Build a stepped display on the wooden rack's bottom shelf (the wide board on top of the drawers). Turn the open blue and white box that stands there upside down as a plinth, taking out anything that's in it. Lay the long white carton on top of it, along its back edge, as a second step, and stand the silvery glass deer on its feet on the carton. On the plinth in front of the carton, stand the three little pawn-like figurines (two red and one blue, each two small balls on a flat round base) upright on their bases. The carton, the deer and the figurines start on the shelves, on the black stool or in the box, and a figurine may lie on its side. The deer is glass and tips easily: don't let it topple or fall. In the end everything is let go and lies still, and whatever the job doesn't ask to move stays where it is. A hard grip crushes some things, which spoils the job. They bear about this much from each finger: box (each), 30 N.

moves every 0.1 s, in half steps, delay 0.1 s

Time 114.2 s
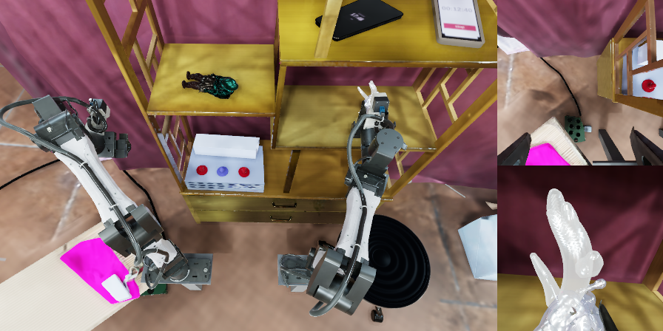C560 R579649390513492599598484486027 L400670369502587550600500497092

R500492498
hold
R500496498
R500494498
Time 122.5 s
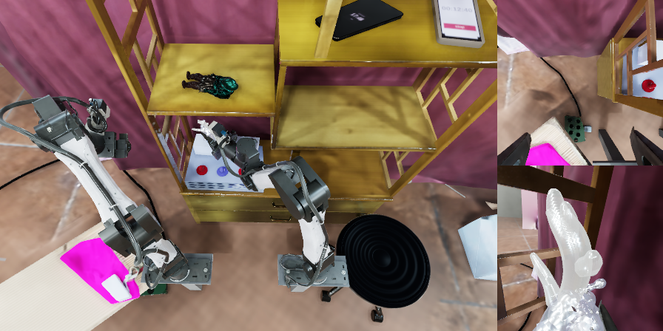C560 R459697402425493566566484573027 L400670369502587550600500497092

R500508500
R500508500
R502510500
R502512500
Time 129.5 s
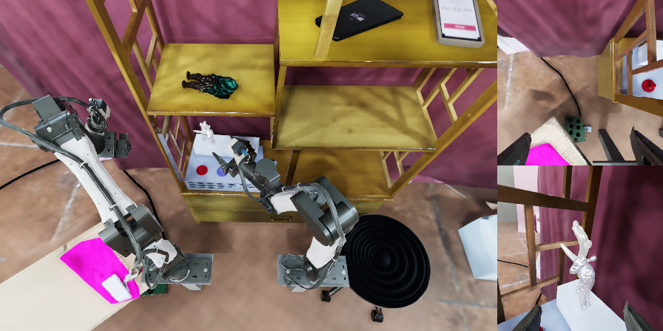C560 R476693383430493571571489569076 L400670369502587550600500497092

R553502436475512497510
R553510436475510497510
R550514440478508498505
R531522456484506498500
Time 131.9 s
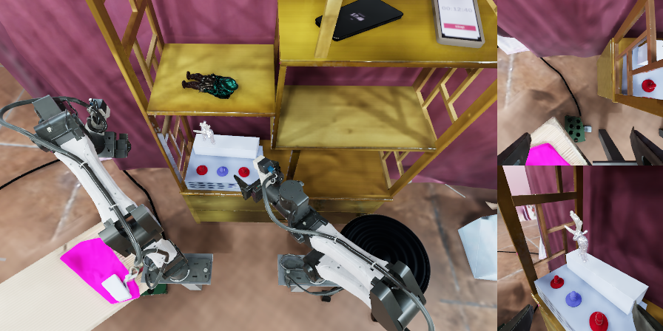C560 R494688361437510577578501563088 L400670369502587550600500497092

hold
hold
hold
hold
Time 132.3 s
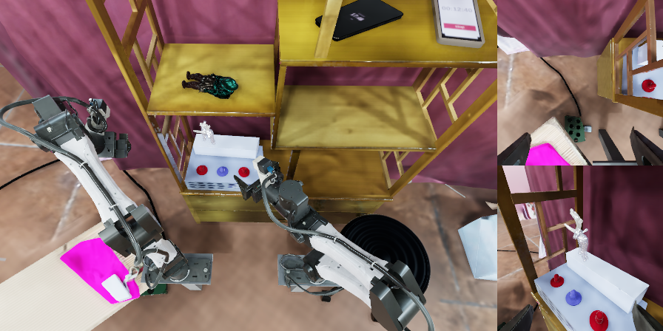C560 R494688361437511577578501563088 L400670369502587550600500497092

hold
hold
hold
hold
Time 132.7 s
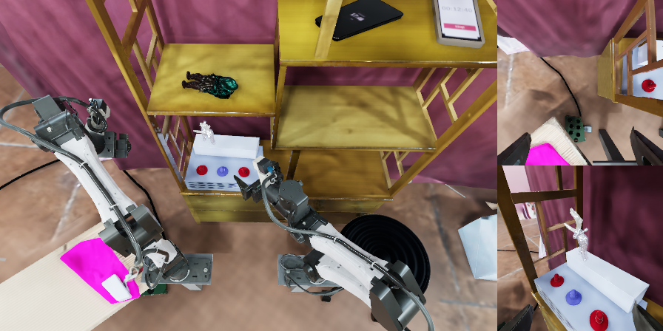C560 R494688361437511577578501563088 L400670369502587550600500497092

hold
hold
hold
hold
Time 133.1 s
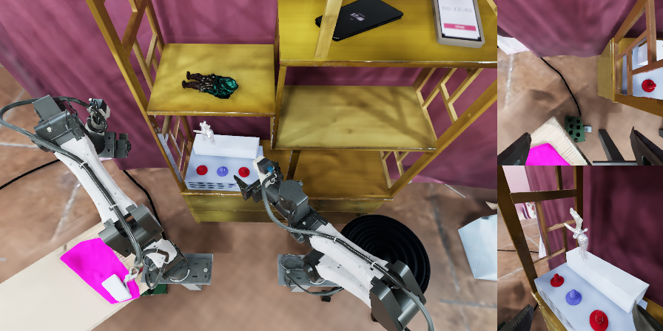C560 R494688361437511577578501563088 L400670369502587550600500497092

hold
hold
hold
hold
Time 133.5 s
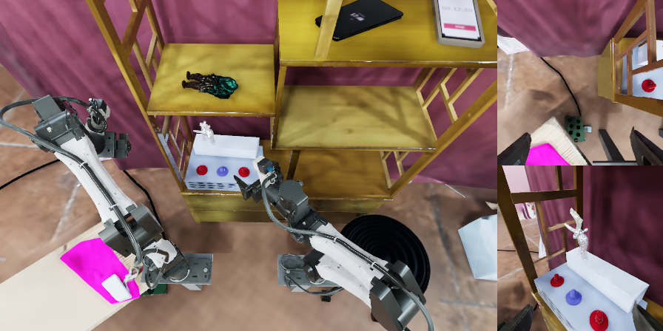C560 R494688361437511577578501563088 L400670369502587550600500497092

done
